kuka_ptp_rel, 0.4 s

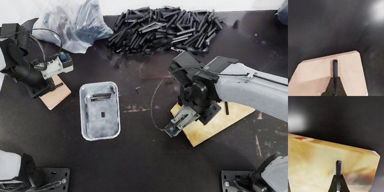R joints 41 92 53 -50 2 -93, 196 -142 27, 2 -1 -100, 72 70 1, 7. L joints 4 91 51 -44 10 60, 275 298 25, 10 -16 -98, -84 -54 1, 6. Camera -31 -12 706, 38 3 -92, 2 -100 -2

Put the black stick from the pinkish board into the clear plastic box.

R: PTP_REL {A1 2.78, A2 0.49, A3 15.92, A4 -15.03, A5 -0.42, A6 10.34}
R: GRIP(0.0)
L: PTP_REL {A1 1.08, A2 -1.95, A3 12.36, A4 -15.02, A5 -0.02, A6 3.38}
L: GRIP(0.0)
